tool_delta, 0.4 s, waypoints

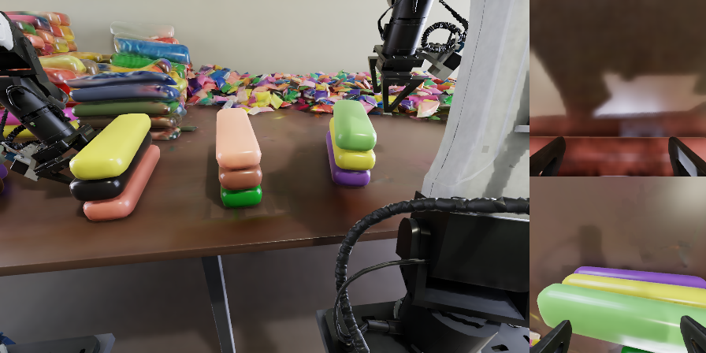R 254 107 515, 3 98 20, -13 20 -97, 93. L -357 237 424, 36 93 7, -18 -1 98, 93. Camera 265, -1 51 86, 100 1 0

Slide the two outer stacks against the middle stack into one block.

R508518581486477505501 L500497502502500499501
